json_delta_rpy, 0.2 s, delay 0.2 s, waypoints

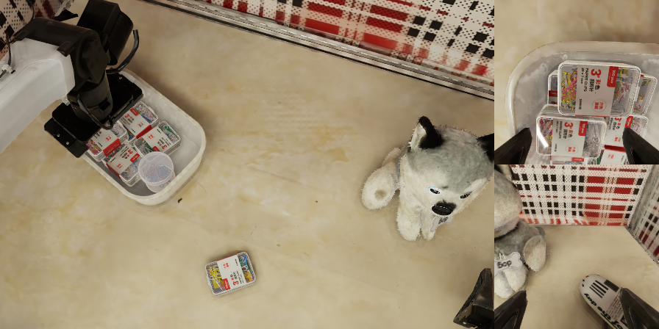R 381 -303 113, 98 -3 -21, -2 -100 4, 90. L 439 355 68, 7 19 -98, 94 -33 1, 88. Camera 150 -1 782, 39 14 -91, 33 -94 0

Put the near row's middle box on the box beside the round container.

{"right": {"position": {"x": 0.0, "y": 0.0, "z": 0.1}}, "left": {"position": {"x": -1.6, "y": 1.0, "z": -9.6}, "rotation": {"roll": 0.2, "pitch": 0.6, "yaw": 0.2}, "grip": 0.99}}
